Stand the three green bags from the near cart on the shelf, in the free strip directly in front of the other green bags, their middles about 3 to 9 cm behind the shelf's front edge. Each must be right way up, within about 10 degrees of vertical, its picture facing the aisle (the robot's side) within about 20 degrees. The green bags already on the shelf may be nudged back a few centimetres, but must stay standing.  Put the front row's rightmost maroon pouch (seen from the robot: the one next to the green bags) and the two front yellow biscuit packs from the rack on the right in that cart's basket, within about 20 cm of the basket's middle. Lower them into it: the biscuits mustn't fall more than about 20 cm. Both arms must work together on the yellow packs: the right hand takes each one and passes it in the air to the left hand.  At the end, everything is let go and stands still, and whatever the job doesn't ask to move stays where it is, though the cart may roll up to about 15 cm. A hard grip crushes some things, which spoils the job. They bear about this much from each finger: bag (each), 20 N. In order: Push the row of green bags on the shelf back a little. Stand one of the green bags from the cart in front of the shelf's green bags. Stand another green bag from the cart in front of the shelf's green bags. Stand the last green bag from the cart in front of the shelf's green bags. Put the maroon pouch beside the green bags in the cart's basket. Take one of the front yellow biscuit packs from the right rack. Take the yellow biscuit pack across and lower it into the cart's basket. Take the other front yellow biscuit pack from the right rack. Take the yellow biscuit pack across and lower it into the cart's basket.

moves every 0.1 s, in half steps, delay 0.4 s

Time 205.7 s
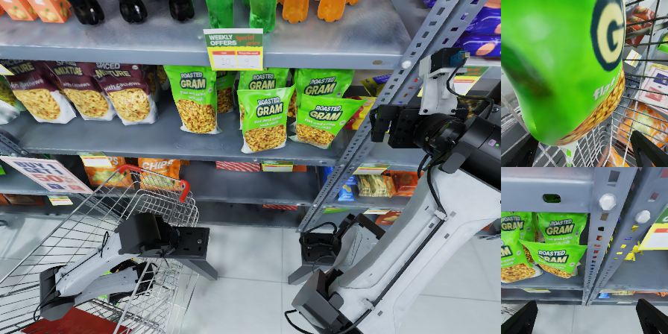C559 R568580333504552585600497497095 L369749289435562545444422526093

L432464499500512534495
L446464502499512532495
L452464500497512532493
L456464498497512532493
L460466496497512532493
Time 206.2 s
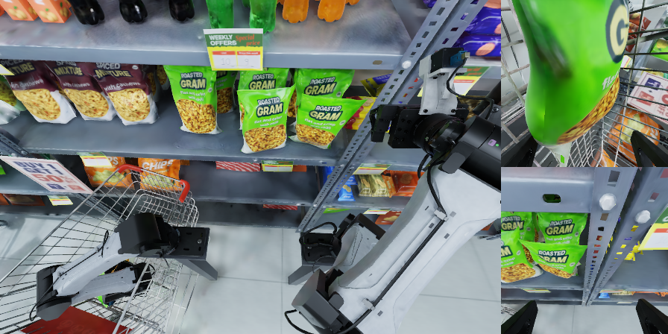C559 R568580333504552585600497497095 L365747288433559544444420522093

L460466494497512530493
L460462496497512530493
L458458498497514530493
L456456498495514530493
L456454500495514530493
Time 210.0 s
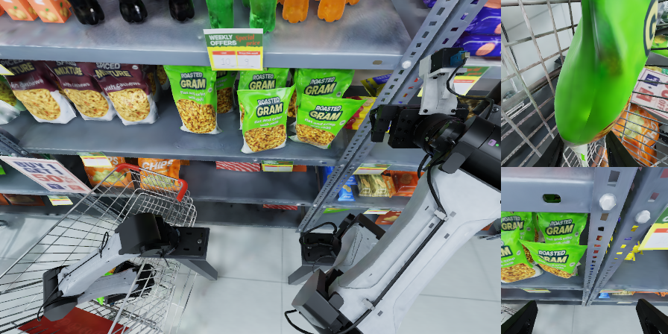C559 R568580333504552585600497497095 L365749289432556547448418522043

L520506535483520489500
L522508547485520487500
L522510553485520485500
L520510551487520483500
L512516538489514484500
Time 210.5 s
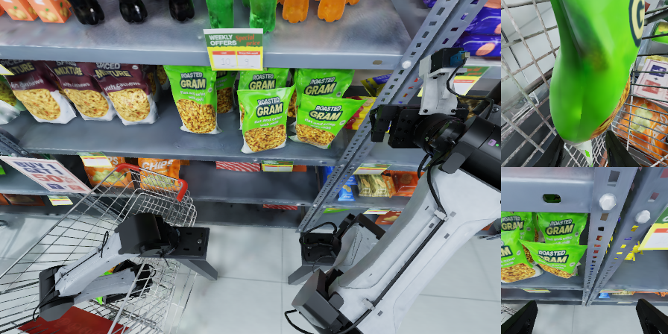C559 R568580333504552585600497497095 L366748290435558549452419533043

L497516520490508490507
L484506501490500496500
L478498497490498498507
L478490499490496498533
L472486497490496500533
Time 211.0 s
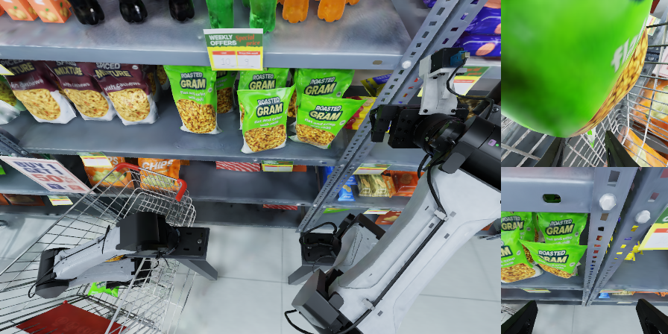C559 R568580333504552585600497497095 L372751301448566554450425544041

L483484481488488495536
L500486466486480491518
L506492450485476489514
L511502441485474489505
L507512438489476488500
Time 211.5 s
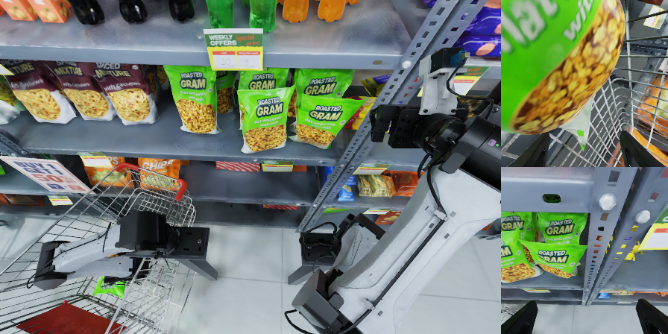C559 R568580333504552585600497497095 L371751304450568553450427547075

L505512444490480490500
L504514454492484490500
L507514468494490490500
L509514472494492490500
L513514473495492488500
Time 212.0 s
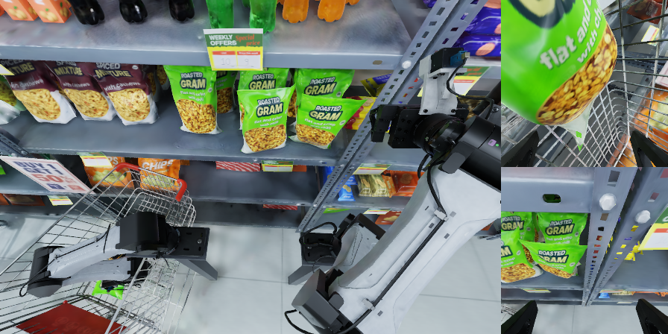C559 R568580333504552585600497497095 L370748298447570547446429545093

L513512473495490488500
L513512475497490488500
L511512475497492488500
L511512479497492488500
L513510485497494488500
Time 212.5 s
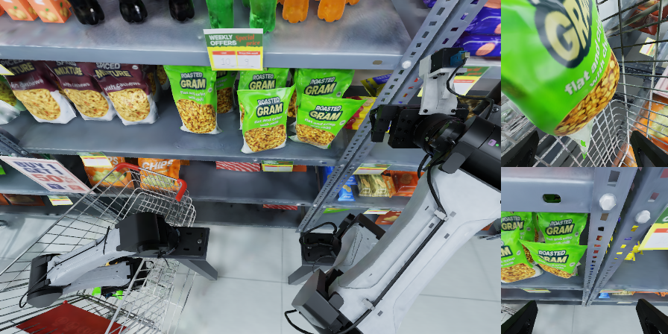C559 R568580333504552585600497497095 L369749292443570542444429543093

L516508491497496488500
L516508491497496488500
L514508491498496490500
L514508491498496490500
L514508493498496490500
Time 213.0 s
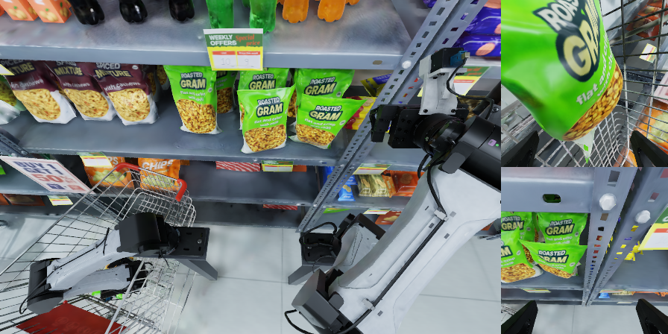C559 R568580333504552585600497497095 L368750289442571541443429542093

L512506495498496492500
L510506496498496494500
L508504498
L504502498
hold
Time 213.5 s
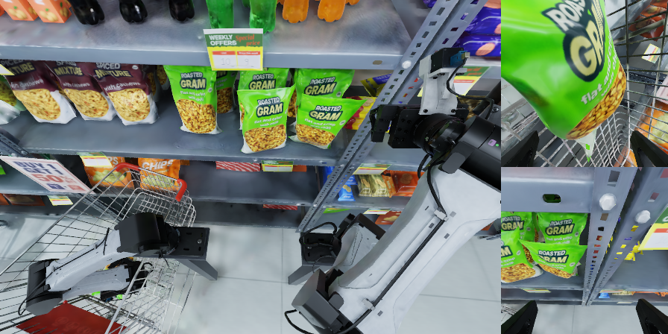C559 R568580333504552585600497497095 L369750289444572540441431542093

hold
hold
hold
L490506496
L482512495502496502500
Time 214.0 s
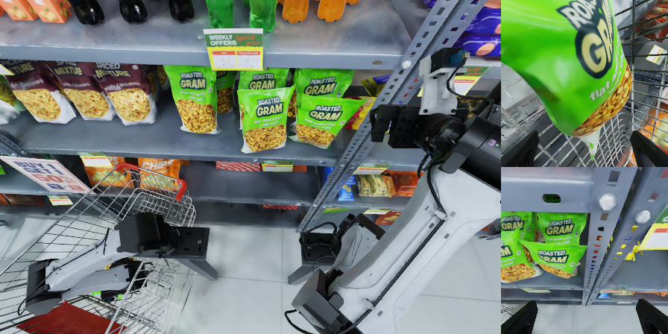C559 R568580333504552585600497497095 L370751288445574539439433542093

L474516491502496504500
L474520493504494502500
L484522497508494502500
L488522501510494504500
L490518504512494505500
L490514508514496507500
L486508509514496509500
L480504507515498511500
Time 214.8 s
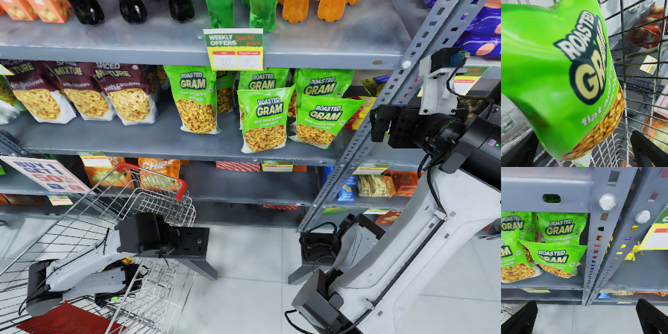C559 R568580333504552585600497497095 L362752285440571536441430540093

L480496507513500515500
L482488511515500517500
L487476513515502517500
L491466518515504519500
L491456520513508519500
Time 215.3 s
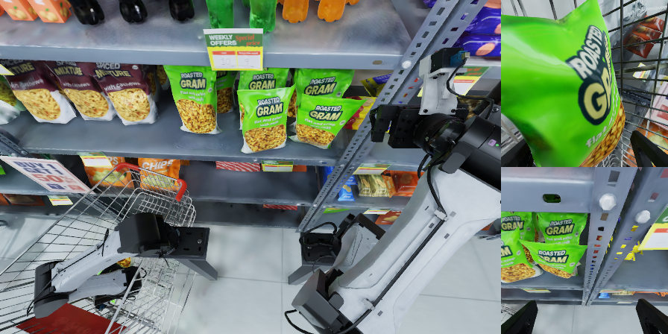C559 R568580333504552585600497497095 L358754283436567537441426533093

L489448523513508519500
L483440521511510520500
L471432515509508520500
L460424510507508522500
L456420506505508524500
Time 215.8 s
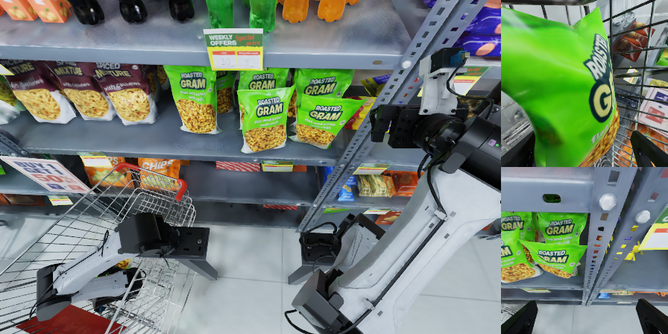C559 R568580333504552585600497497095 L356752282432563537444422529093

L458434506503508524500
L458448508503510524500
L462460508503510522500
L464464510503510522500
L464464510503510522500
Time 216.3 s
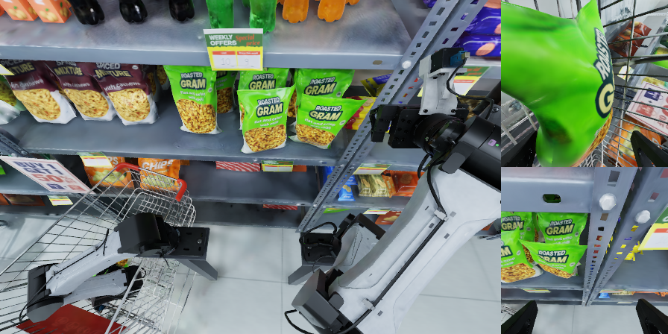C559 R568580333504552585600497497095 L358745283431562539443421525093

L464464510503510520500
L470466511503510518500
L477472513505510516500
L481476513505510512500
L483480515505510512500
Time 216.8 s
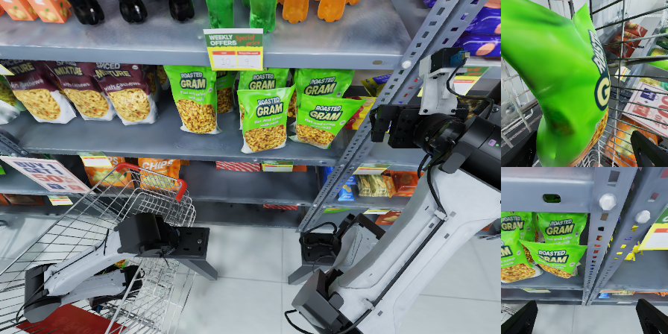C559 R568580333504552585600497497095 L357743283430560538445420525093

L483480515505510512500
L485490513502510510500
L484500511502510510500
L482510511502510510500
L480516511505510512500
L479510513505508514500
L479498517505506516500
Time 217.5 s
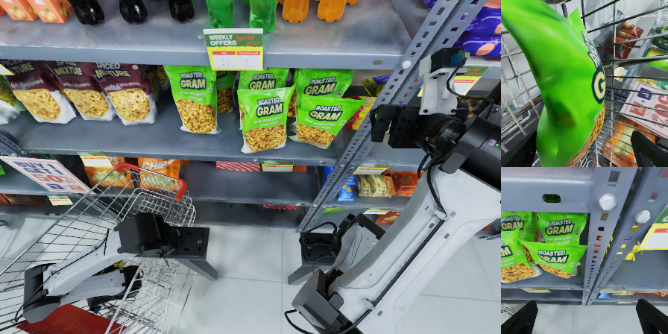C559 R568580333504552585600497497095 L356742283429559538447419525093

L485486517505506514500
L491480516503506512500
L501490514502506510495
L507500512502506508495
L507504512502506506493
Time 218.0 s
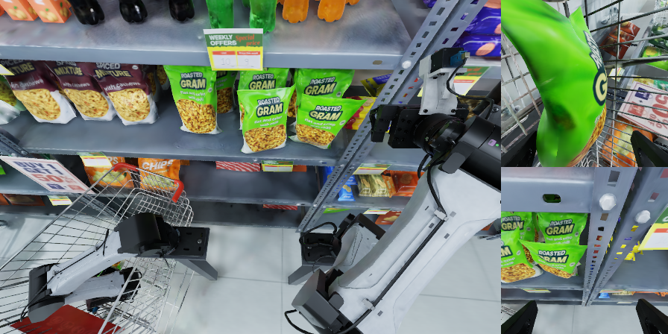C559 R568580333504552585600497497095 L353744283428556541449417524094

L511510512502506506493
L512514509500506506493
L512514509500506506493
L511510512500506506493
L509508512498506506493
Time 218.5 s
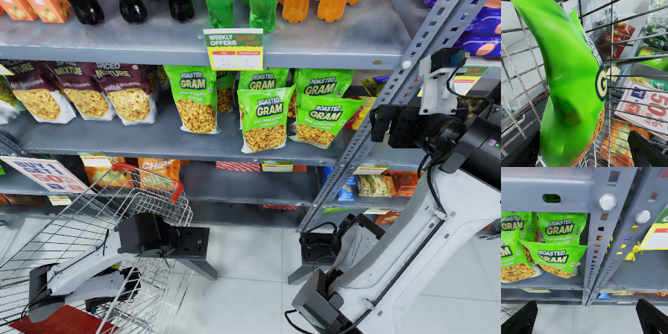C559 R568580333504552585600497497095 L352743283426554541452416523087

L509506512498506506493
L509506512498506506493
L507506514498508506493
L507504514498508506493
L507504514498508506493
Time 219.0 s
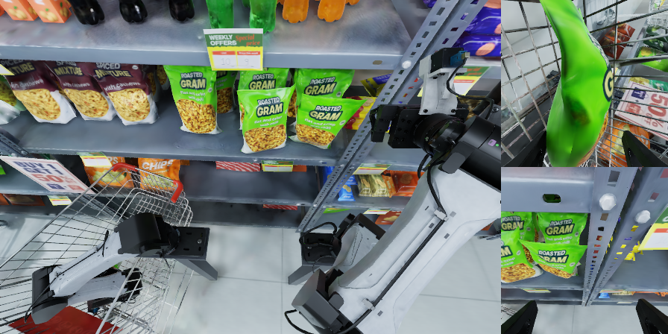C559 R568580333504552585600497497095 L353744282426553541452415522075

L507504514498508506493
L507504514500508506493
L507504514500508506493
L507504514500508506493
L505504514500508506493
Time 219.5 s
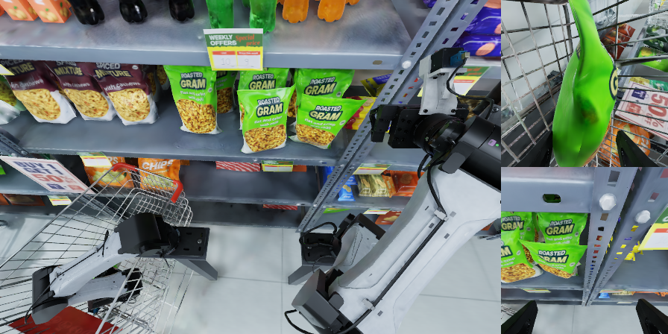C559 R568580333504552585600497497095 L353744282426553541452415523063

L505504514498508506493
L505502514498508506493
L505502514498508508493
L505502514498508508493
L505502514498508508493
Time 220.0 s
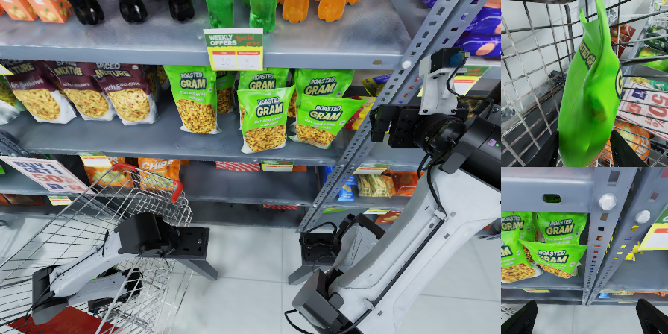C559 R568580333504552585600497497095 L353744282426553541451416522051

L503502514498508508493
L505502514498508508493
L505502514498508508495
L503500514498508508507
L503500514498508508500
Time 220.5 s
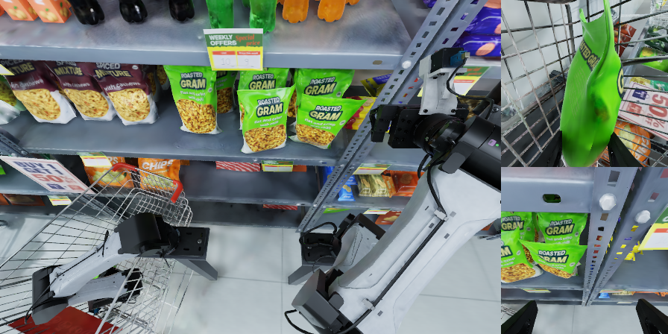C559 R568580333504552585600497497095 L353744282426554541451416522045

L505502514498508508500
L505502514498508508500
L505502514498508508500
L505502514498508508500
L505502514498508508500
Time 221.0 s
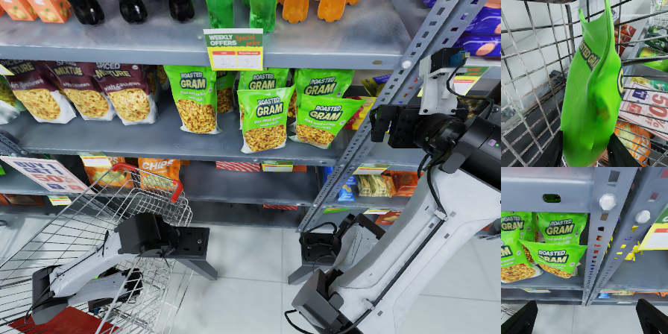C559 R568580333504552585600497497095 L353744282426554541451416522044

L505502514498508508500
L503500514498508508500
L508492510498510506500
L514482505496510504500
L519478519496514504500
L520478533496514502500
L522492543496514500507
L524506551498512498500
L524522547498512494507
L524534547500512492500
L522530547504512492514
L522524549504512490500
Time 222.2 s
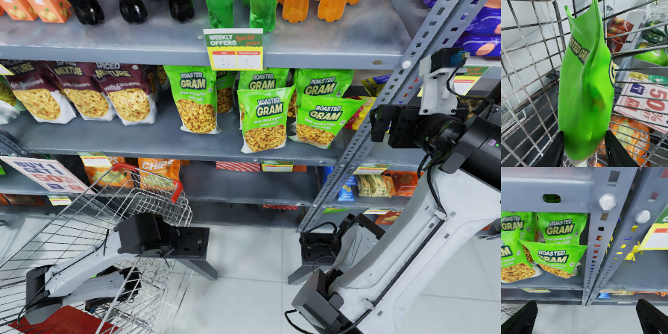C559 R568580333504552585600497497095 L353740283426553542454415526041

L524524549503512488532
L524524547503510488524
L526540537503508486528
L527556527501506484516
L527554523501504486508
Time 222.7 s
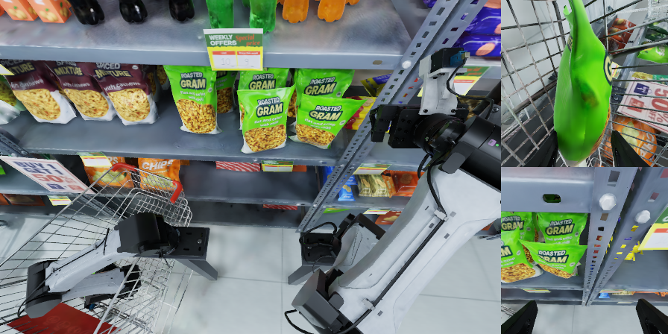C559 R568580333504552585600497497095 L353741285427555541454416530059

L529554515501502488500
L528550509499502488500
L528544507500502490500
L526540501500500490500
L526538495498500492500
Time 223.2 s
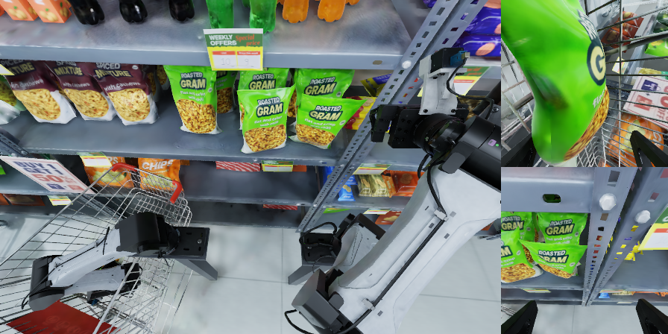C559 R568580333504552585600497497095 L353745288430557543451418531092

L526538491498500492500
L526534495498500494500
L522532491496498494500
L519530485496498496500
L517530481496496496500
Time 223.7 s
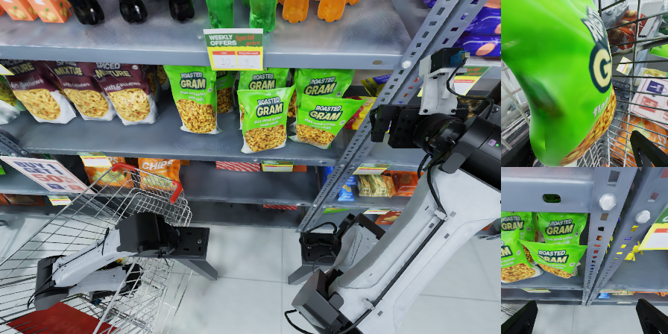C559 R568580333504552585600497497095 L353749288432559544450419530092

L515530477494496496500
L515528483494496496500
L518526489494498496500
L520524493494498496500
L520524495494498496500
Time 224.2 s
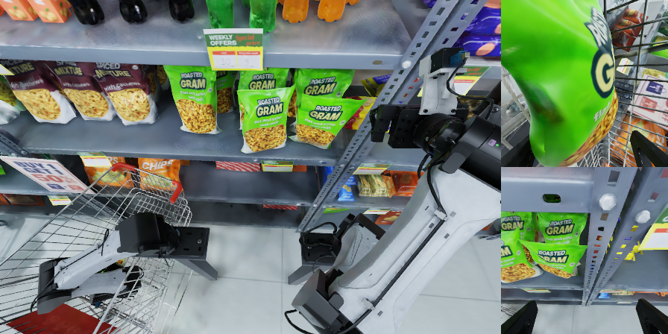C559 R568580333504552585600497497095 L353750287432558545450418528092

L520524495494498496500
L520524495494498496500
L520522495494498496500
L518518497496498494500
L518514497498496494500
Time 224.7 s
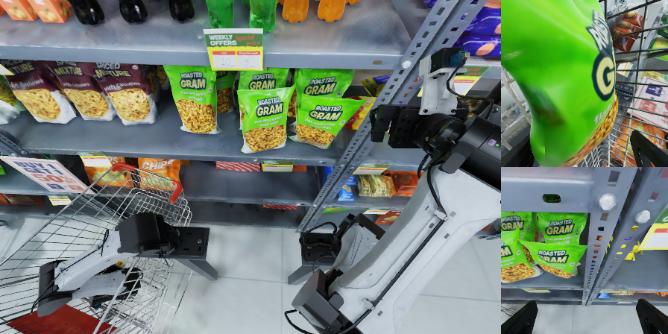C559 R568580333504552585600497497095 L353751286431557544450418528092

L514512499498496494500
L512508499500498494500
L508508502
L506506502
L506506502
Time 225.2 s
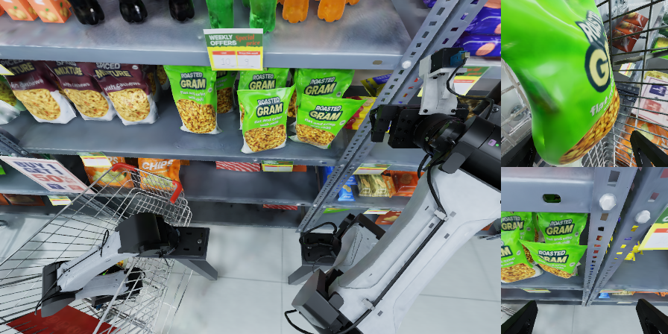C559 R568580333504552585600497497095 L354753285431558543450419530092

L506506504
L506504504
L506504502
L504502502
hold
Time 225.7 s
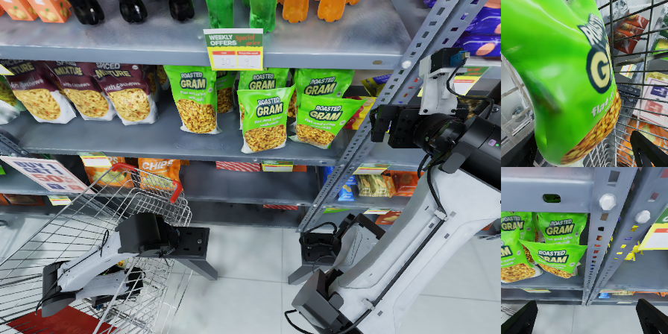C559 R568580333504552585600497497095 L354753285431559542450419531092

hold
hold
hold
hold
hold
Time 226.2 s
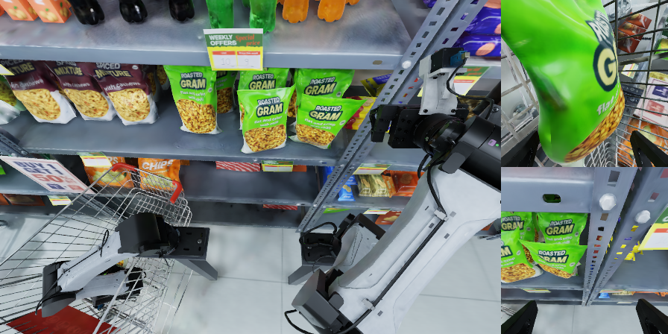C559 R568580333504552585600497497095 L355754285432560542448420530092

L492498500500500502500
L486498503502502504500
L480498503502502506500
L482500505504502504500
L482500507504502504500
L486500511506502504500
L487502513508502504500
L487500515508504504500
L483498515506504504500
L481498517506504504500
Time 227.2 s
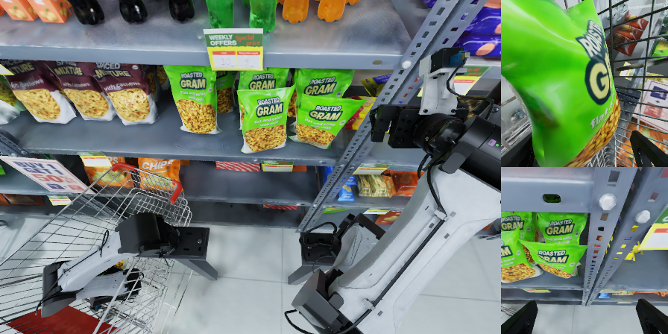C559 R568580333504552585600497497095 L352754284430558542450419530092

L500500500500500500500
L500500500
hold
hold
L492498504500502502500
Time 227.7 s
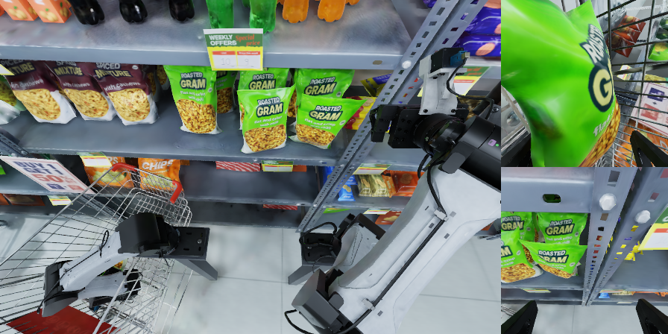C559 R568580333504552585600497497095 L350754284429557542451418528092

L488496509
L484496511502504504500
L483496515502504504500
L477494517504504504500
L473494519504506506500
L500500500500500500500
L500500500
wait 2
L498502502500500500495
